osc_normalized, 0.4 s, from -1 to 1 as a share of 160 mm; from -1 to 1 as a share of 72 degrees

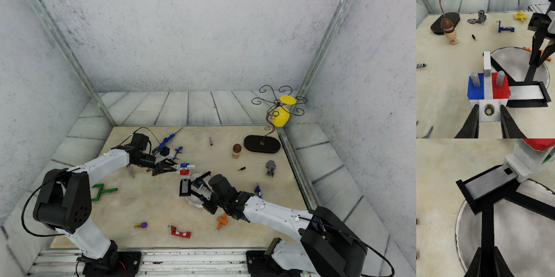R 223 -33 81, 35 60 -72, 86 -50 1, 15. L 340 94 146, 3 -88 -47, -100 -3 0, 21. Camera -55 -55 792, 66 -1 -75, -1 -100 0

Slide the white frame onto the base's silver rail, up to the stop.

[0.000, 0.000, 0.000, 0.000, 0.000, 0.000, 1.00, -0.007, 0.003, -0.001, -0.002, 0.001, 0.000, 0.30]
